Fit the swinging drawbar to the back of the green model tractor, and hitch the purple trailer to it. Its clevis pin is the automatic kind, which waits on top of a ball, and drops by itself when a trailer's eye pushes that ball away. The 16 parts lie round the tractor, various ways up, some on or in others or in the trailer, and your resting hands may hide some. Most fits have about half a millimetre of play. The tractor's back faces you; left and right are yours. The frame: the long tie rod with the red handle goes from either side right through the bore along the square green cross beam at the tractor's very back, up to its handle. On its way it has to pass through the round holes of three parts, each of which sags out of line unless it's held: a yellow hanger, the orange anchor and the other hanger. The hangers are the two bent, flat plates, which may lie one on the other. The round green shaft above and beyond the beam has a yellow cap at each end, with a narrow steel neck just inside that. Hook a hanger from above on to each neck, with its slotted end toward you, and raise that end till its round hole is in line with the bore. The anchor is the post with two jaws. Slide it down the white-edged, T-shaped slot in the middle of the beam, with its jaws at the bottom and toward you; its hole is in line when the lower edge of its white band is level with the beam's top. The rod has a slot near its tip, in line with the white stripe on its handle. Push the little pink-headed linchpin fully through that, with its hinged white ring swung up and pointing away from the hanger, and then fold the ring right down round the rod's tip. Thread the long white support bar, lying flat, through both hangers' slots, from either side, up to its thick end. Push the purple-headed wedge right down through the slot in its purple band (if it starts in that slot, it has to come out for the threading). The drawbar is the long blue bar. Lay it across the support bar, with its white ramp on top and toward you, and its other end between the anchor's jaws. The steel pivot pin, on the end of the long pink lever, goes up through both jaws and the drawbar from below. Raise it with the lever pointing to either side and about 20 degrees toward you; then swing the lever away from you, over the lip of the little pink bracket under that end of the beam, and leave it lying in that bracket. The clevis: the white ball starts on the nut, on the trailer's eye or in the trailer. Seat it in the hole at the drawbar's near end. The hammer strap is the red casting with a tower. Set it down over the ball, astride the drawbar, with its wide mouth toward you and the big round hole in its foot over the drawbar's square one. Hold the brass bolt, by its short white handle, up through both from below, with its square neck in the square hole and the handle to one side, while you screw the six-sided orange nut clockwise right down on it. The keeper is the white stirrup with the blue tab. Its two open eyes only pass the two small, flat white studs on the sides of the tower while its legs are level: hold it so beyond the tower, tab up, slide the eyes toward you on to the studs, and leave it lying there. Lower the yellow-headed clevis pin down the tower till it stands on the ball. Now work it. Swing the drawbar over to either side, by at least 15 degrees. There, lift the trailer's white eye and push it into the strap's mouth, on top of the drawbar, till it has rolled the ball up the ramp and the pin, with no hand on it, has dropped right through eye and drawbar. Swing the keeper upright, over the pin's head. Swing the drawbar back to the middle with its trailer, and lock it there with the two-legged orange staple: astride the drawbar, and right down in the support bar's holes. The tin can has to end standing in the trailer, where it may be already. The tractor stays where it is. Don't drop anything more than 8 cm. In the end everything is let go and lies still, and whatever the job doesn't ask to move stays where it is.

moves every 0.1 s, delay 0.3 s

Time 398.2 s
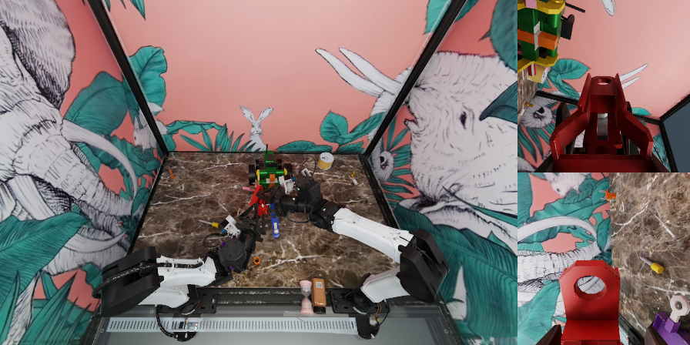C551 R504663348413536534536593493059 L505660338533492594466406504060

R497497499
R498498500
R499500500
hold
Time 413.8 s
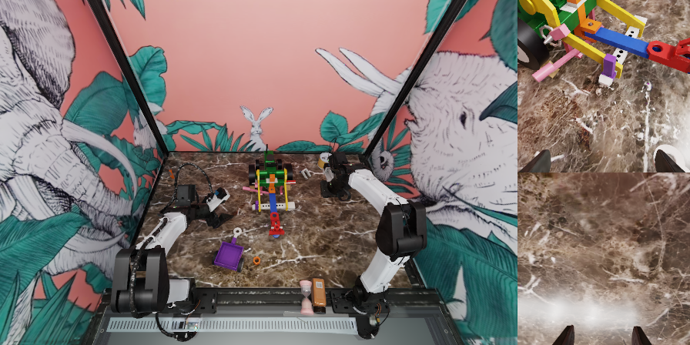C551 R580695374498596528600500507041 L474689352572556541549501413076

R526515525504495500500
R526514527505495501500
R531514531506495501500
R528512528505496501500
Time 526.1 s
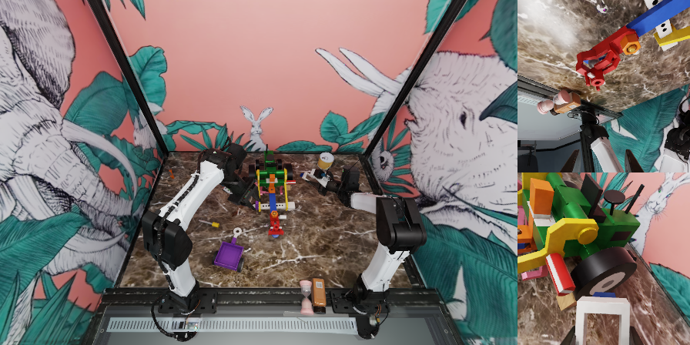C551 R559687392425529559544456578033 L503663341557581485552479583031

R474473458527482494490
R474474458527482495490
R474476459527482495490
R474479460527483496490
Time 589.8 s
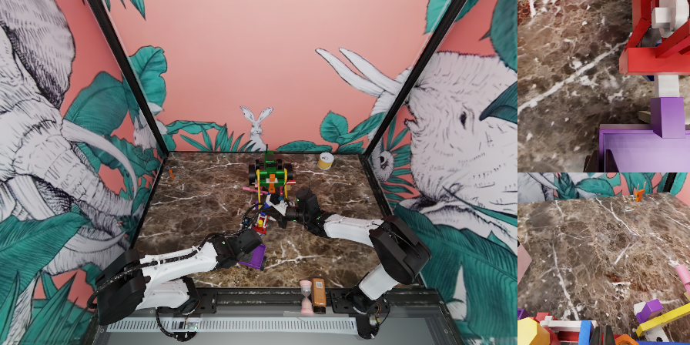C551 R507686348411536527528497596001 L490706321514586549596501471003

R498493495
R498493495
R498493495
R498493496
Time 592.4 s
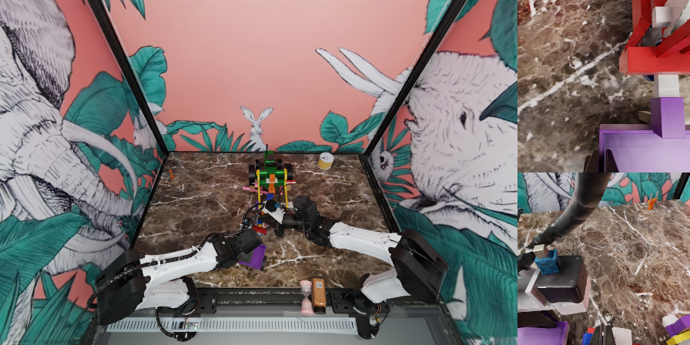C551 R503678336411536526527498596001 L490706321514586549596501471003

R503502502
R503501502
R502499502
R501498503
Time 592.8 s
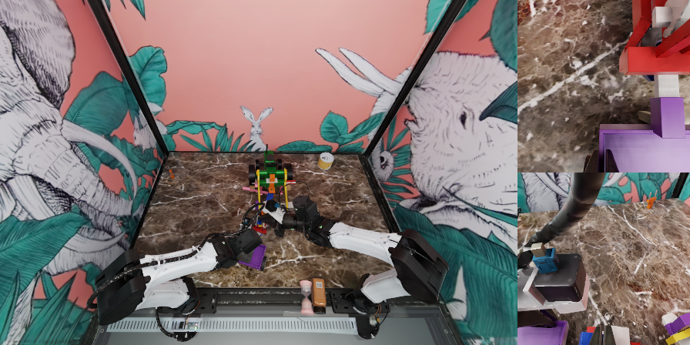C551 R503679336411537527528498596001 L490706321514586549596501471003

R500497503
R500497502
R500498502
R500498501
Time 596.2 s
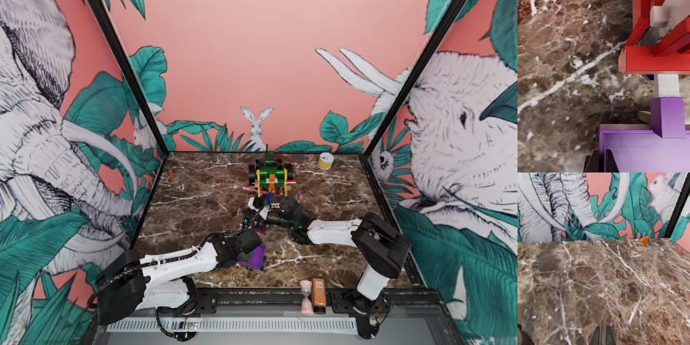C551 R487676342406516529528491596001 L490706321514586549596501471003

R500499500
R500492500
R503485499
R504478499499500498500
R517481497497501495500
R529489494495501491500
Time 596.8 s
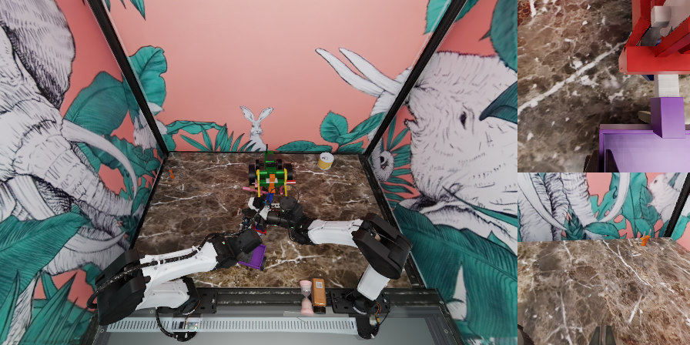C551 R488676342406517529528491596001 L490706321514586549596501471003

R539500492492501488500
R545513490490501485500
R533523489490499486500
R533528487491498487500
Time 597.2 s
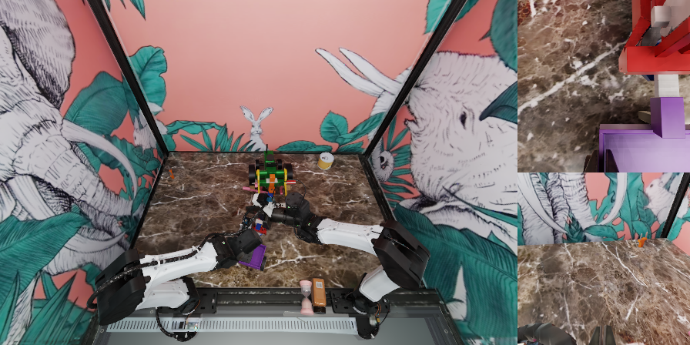C551 R493667341407519531529492595001 L490706321514586549596501471003

R536530486491497489500
R535526487493498490500
R535521487495497494500
R532520487497496496500
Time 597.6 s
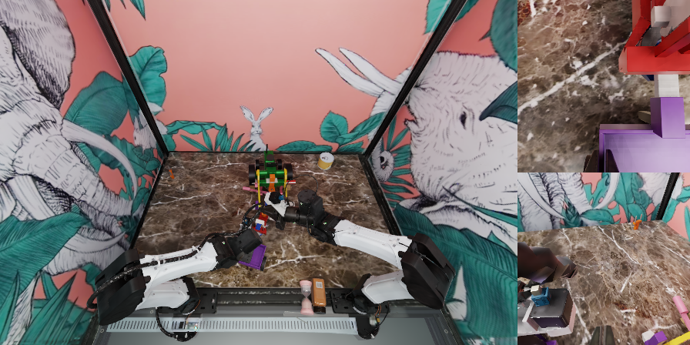C551 R505669339410530532531495595001 L490706321514586549596501471003

R532522488497496497500
R520516489498496497500
R514511489499495498500
R513509490499495499500
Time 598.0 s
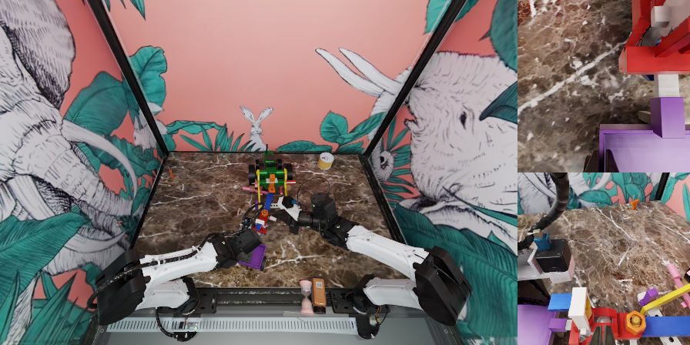C551 R518674338412535532533497594001 L490706321514586549596501471003

R515511492498496499500
R513511492498496499500
R510510492498496499500
R509509492498496499500
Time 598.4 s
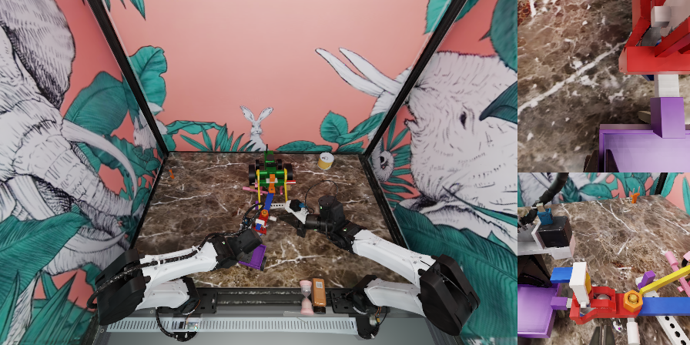C551 R524677336412536531532496595001 L490706321514586549596501471003

R508508492498496499500
R508508492498496499500
R508509492498497498500
R506508493498497498500
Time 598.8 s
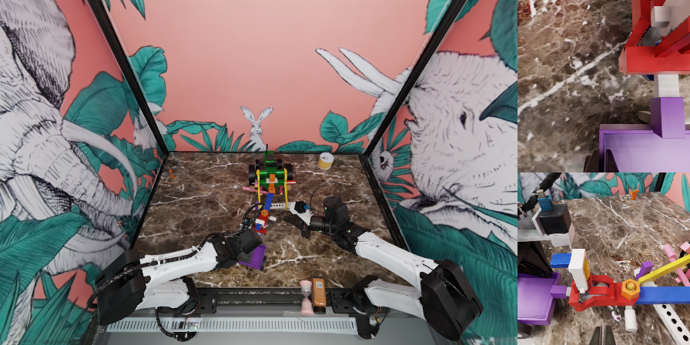C551 R527678336412536531532496595001 L490706321514586549596501471003

R503507493498497499500
R501506494497497499500
R500506494497497499500
R500505495498497499500
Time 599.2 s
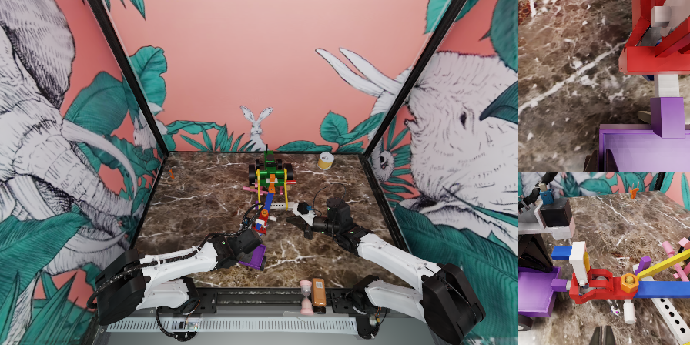C551 R529679335412536531532496595001 L490706321514586549596501471003

R500505496498497499500
R500504497
R500504498
R500503499
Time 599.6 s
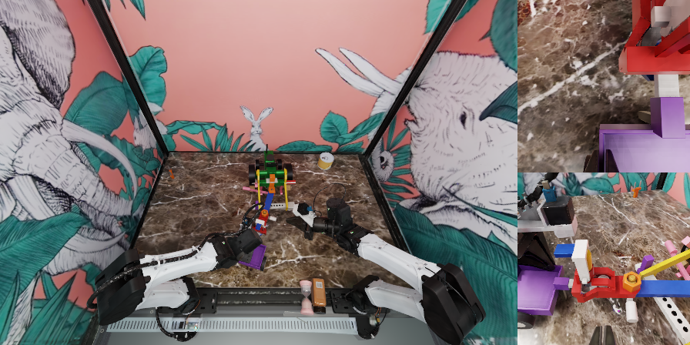C551 R530680335412536530531496595001 L490706321514586549596501471003

hold
hold
hold
hold
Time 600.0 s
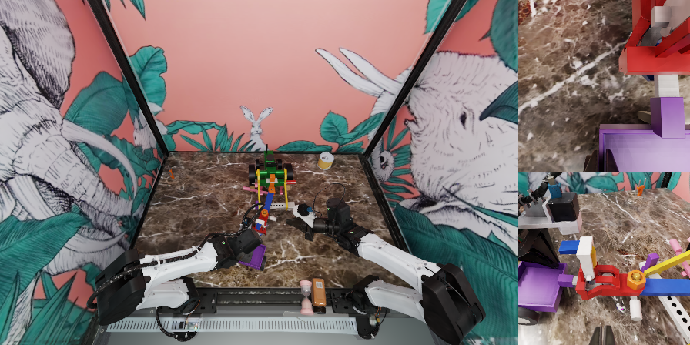C551 R530680334411537528529497596001 L490706321514586549596501471003

R500498501
R500498501
R500498501
hold
R500498501
R507500514499506500540 L505499497500498500498
R515502527498511499540 L510499495499496500498
R521503537497515499540 L513499494498494500498
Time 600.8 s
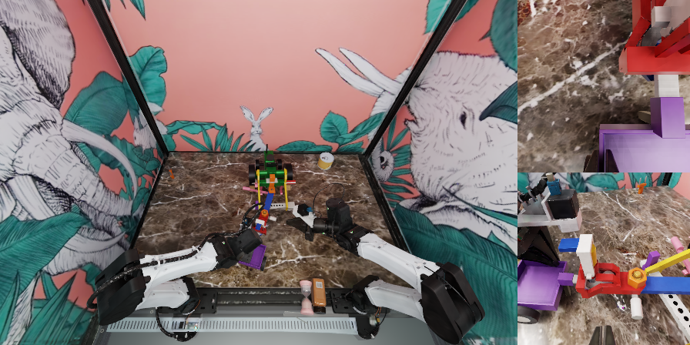C551 R530681334412538527529498596001 L490706321514586549596501471003

R523503541497517499540 L516499494498493500498
R523502542497518499540 L515499493498493500498
R523502542497519499522 L514499494499492501498
R523501544498519499507 L513499494499492501498
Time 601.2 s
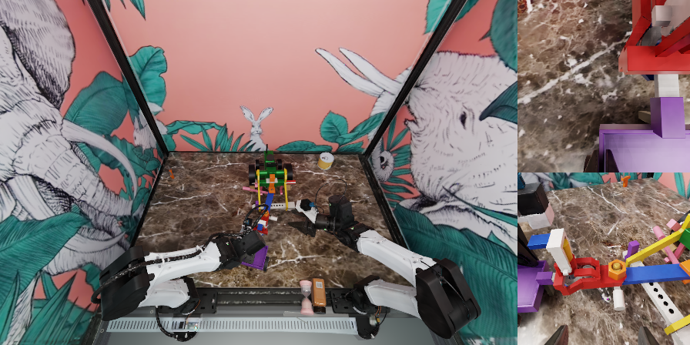C551 R535683341415540535538500593059 L493706320513586549597500475003

R524501545498519499500 L513499494499492502498
R524501545498520499500 L512499495500492502498
R525501545498520499500 L512499495500492502498
R525501545498520499500 L512499496500492502498
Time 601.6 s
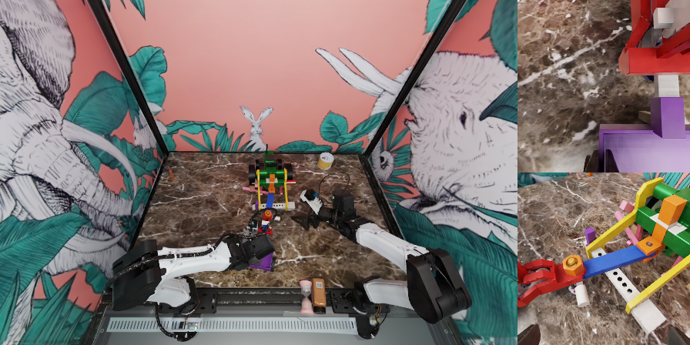C551 R542686352423544546553504585090 L498706318510587548598498482003

R526501546499520498500 L512499496500492503498
R527501546498520498500 L512499496500492503498
R527501546498520498500 L512499496501492503498
R527502545498521499500 L511499497501492503498
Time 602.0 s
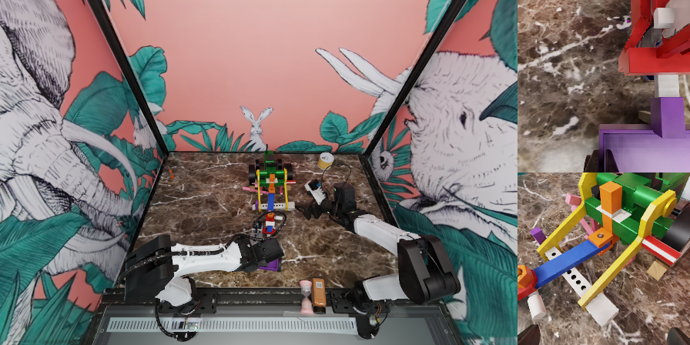C551 R550688365434549557567506574091 L503706317507587549599498489003

R528504543497521498500 L511500497502492503498
R529506543497521498500 L510500498502492504498
R529504543497521498500 L510500498503493504498
R530506542496521498500 L505500499503495504498
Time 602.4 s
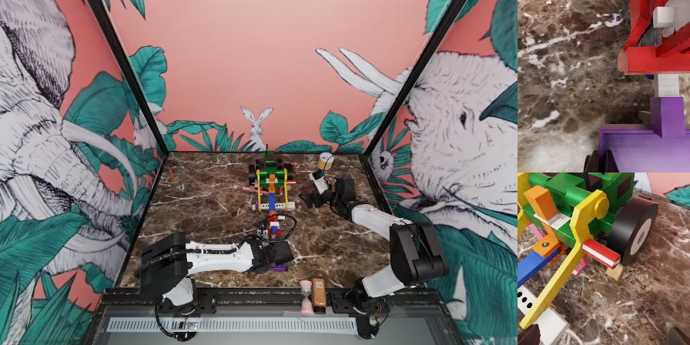C551 R557690378446552566579507560091 L509706316504587549600497497003

R530507541495522498500 L499500500502497504498
R530509540495522498500 L496500501502498504498
R530510539495522498500 L496500501502499504498
R531510538495522498500 L496500501501500505498
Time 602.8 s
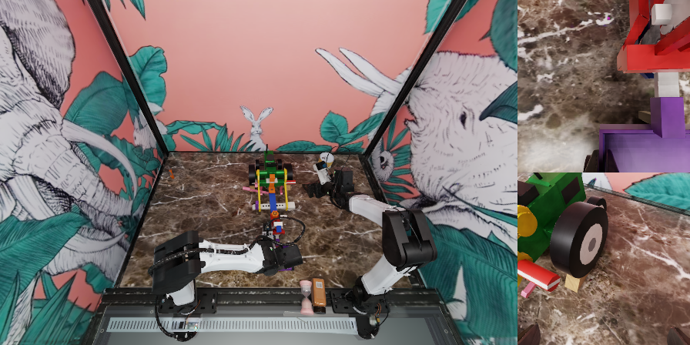C551 R565692391459556573589506545091 L513706315501587550600497503003

R532510538494522498500 L496500501501500505498
R532510538494522498500 L496500501501500504498
R532511537494522498500 L496500500501500503498
R532513535494522498500 L496500501
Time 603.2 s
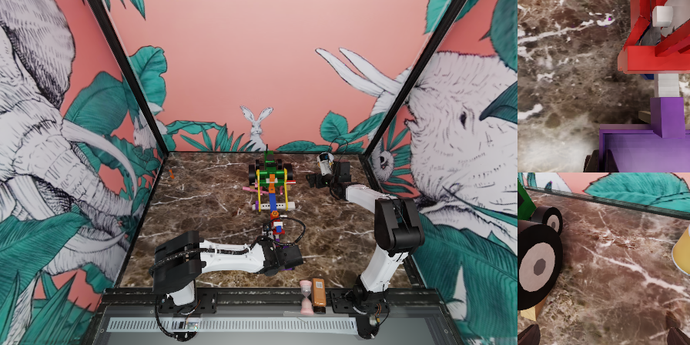C551 R572694404474559576596506528091 L513706315501587550600497504003

R532514534494522498500 L497500500
R532514534493522498500 L497500500
R531513531494521498500 L498500500
R525511520495517498500 L498500500
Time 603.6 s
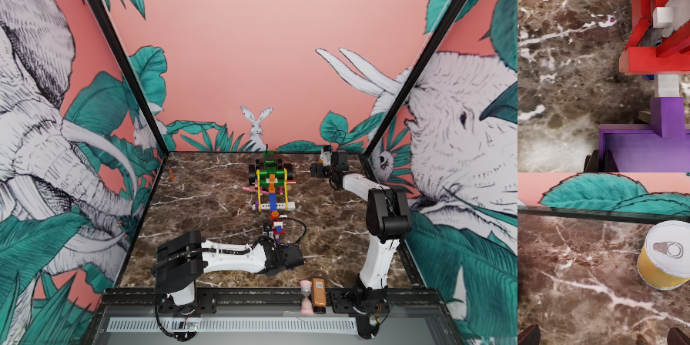C551 R580696417489563577599505510091 L513706315499586551600498504003

R522512514495515498500
R519512512495514498500
R518510515496513498500
R517510512496512498500
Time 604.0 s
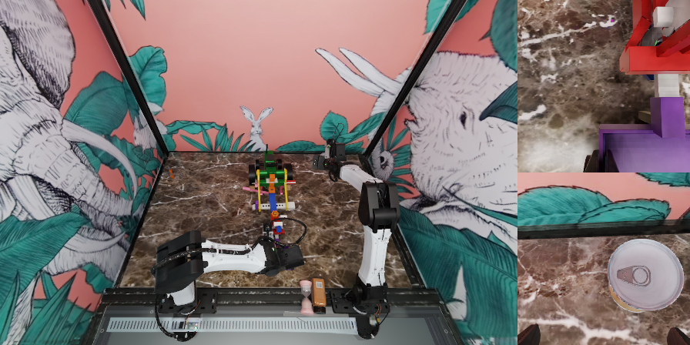C551 R587698427501566575600504495091 L512706315499586551600499504003

R516510509496511498500
R514509507497510498500
R513509506497509499500
R512509505497508499500
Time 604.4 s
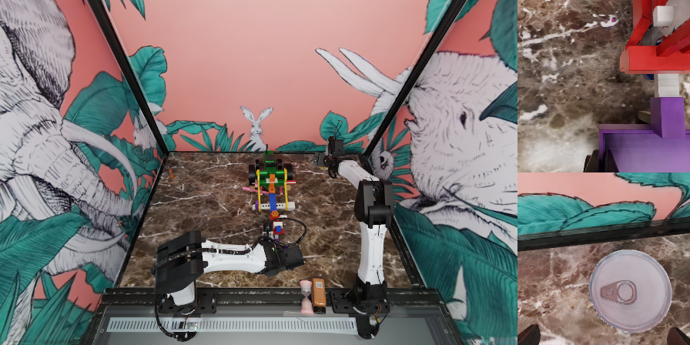C551 R590699432508568573599503486091 L512706315498586551600499504003

R512509506498508499500
R511508506498508498500
R509508504498507498500
R508507501498506498500
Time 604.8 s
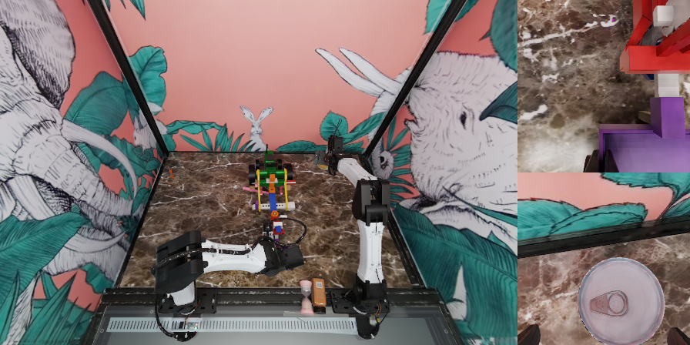C551 R592699435512569571598502481091 L512706315498586551600499504003

R506507499499505499500
R505506500499504499500
R505505500500504499500
R505505500500504499500
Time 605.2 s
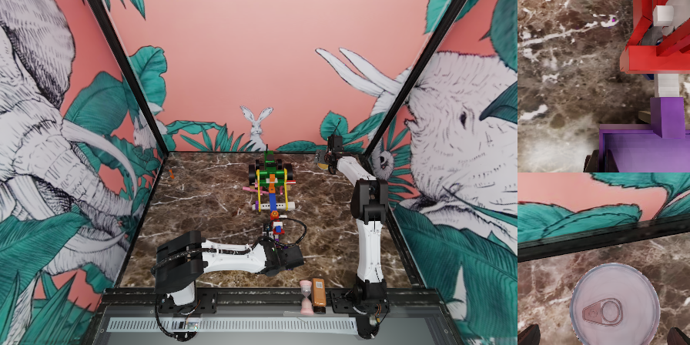C551 R593700436514570570598501479091 L512706315498586551600499504003

R505505501500504499500
R503504501
R502503501
hold
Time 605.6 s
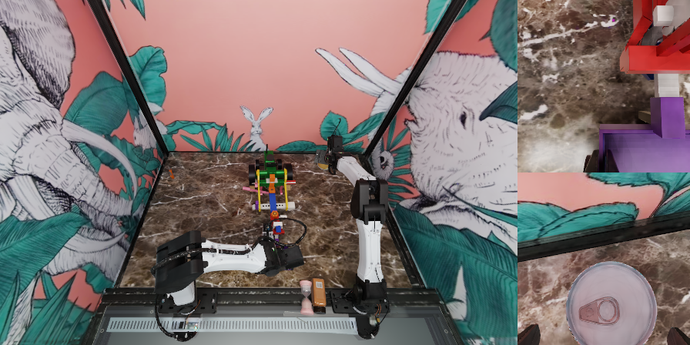C551 R594701436516570569597501477091 L512706315498586551600499504003

R499496501
R499496502
R499496502
R499496502
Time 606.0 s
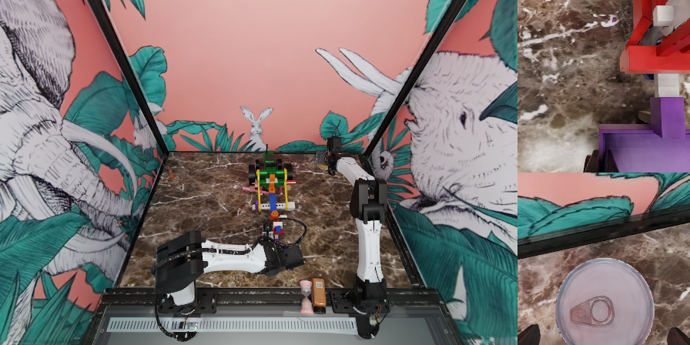C551 R595703436518571568597500474091 L512706315498586551600499504003

R499497501
hold
hold
hold
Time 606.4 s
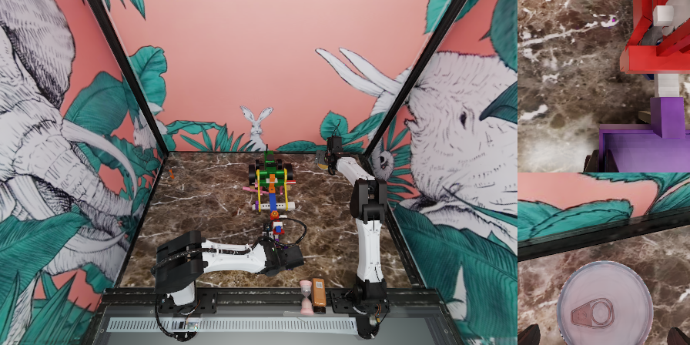C551 R595702436518570569597500474091 L512706315498586551600499504003

hold
R501507506500501500500 L500500500500500500516
R503516513501503500500 L500500500500500500516
R505524515 L500491494500500500512
R505533512 L501482488
R505526506 L501473483
R505513503 L500467480
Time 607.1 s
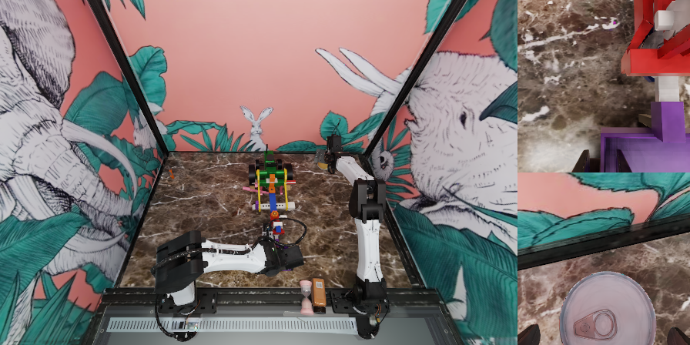C551 R595702439518569570596501474091 L512706315498586552600500504018

R505501502 L482472486
R505498502 L466479493
R505498502 L456486497
R504498502 L455492508499497501512
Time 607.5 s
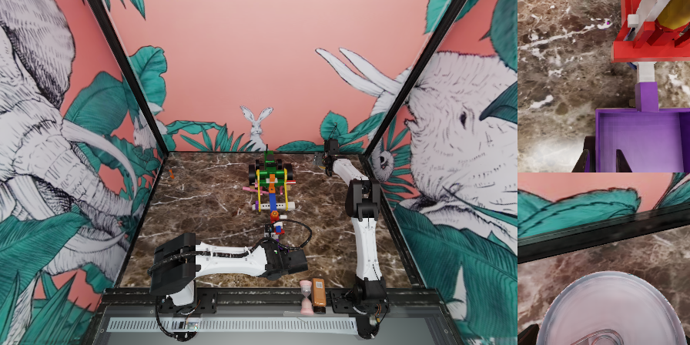C551 R595710440519571568596500473091 L513699311499585552600500502018

R504498501 L458496518500496502512
R502500501 L460498525500497503506
L472500517
L475501518500501502500
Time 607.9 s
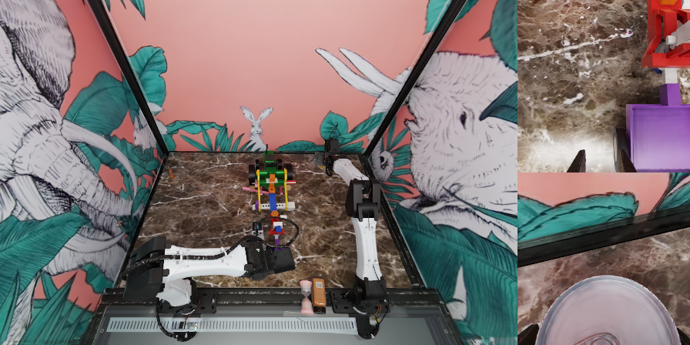C551 R596709441519570569596501472091 L502692312500585553600497505026

R500502499 L475502521500501502500
R500502499 L469502528501500501500
R499502499 L479501521
R500502499 L483501521500503499500
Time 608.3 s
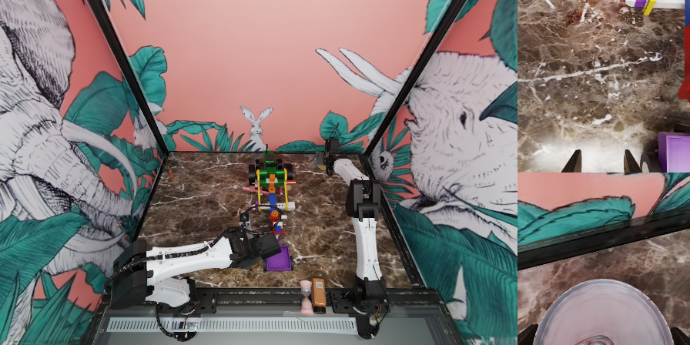C551 R596709441520570569596501472091 L491691319495584554599500510029

R500502499 L483501523500503499500
R500502499 L476503529500501498500
R499502499 L484503520500502498500
R500502499 L488502521500504497500
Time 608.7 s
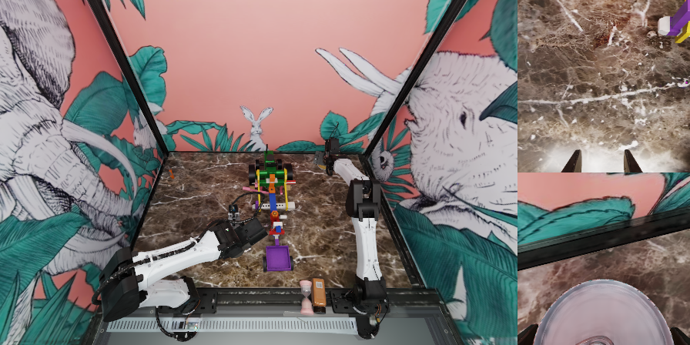C551 R596709441520569569596501472091 L481690327490583555599502514029

R500502499 L487502524501504497500
R500502499 L480502529501503496500
R500502499 L487502523501504496500
R500502499 L490501524502505496500
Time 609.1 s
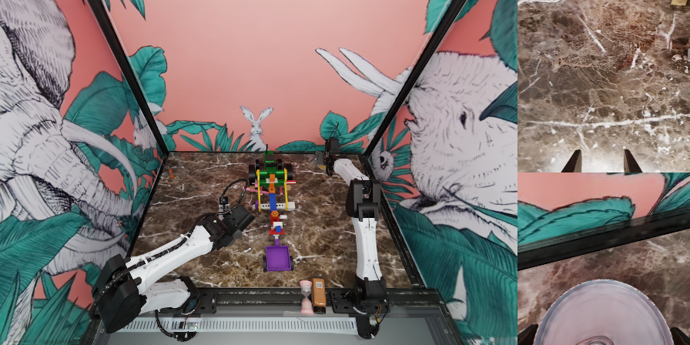C551 R596709441520569569596501472091 L472690335486582555598504518029

R500502499 L489501527502505496500
R500502499 L481502532503503496500
R500502499 L489503526502504496500
R500502499 L491504528503505496500
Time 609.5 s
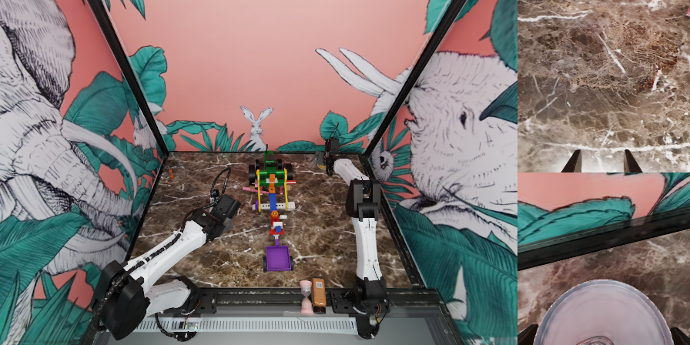C551 R596709441520569569596501472091 L463689343484582556598505521029

R500502499 L489503531503505496500
R500502499 L482502537504503496500
L489500531504504496500
L492495534506505495500
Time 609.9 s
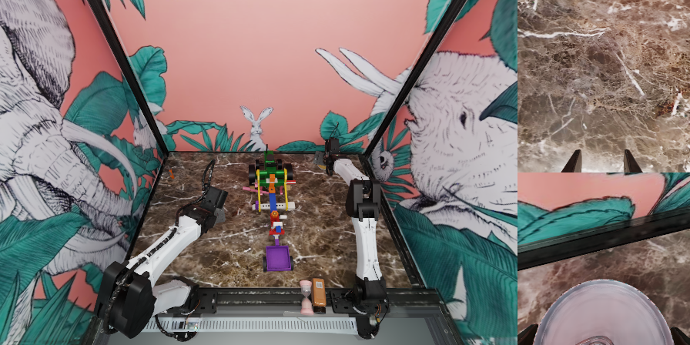C551 R596709441520569569596501472091 L454690350482581556597505524029

L490492539508504495500
L482491545508503496500
L489493538508504496500
L489492538508504496500
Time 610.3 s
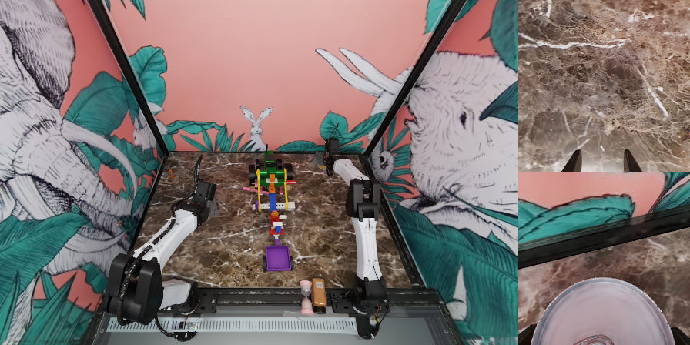C551 R596709441520570569596501472091 L446692356480582554596506527029

L487492539509504496500
L480492545509502496500
L486493538509503496500
L486493539509504497500
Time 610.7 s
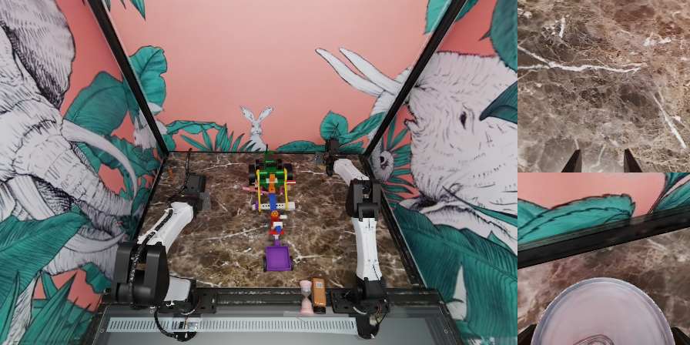C551 R596709441520570569596501472091 L438693364478581554595506529029

L484492541509504497500
L477493546509502497500
L484493539509503497500
L484493538509503498500
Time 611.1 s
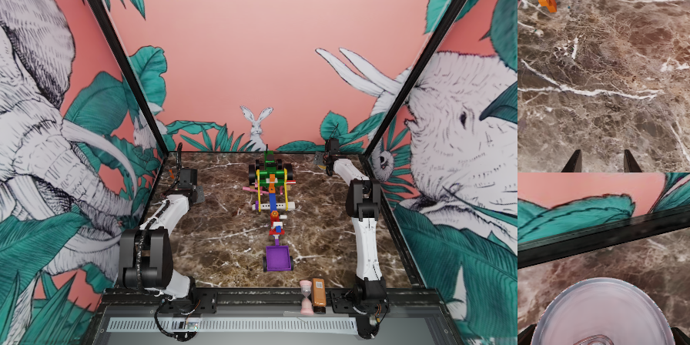C551 R596709441520570569596501472091 L430694372477580555595506532029

L483493539509503498500
L476494545509502498500
L481495538509502498500
L482495537509503498500
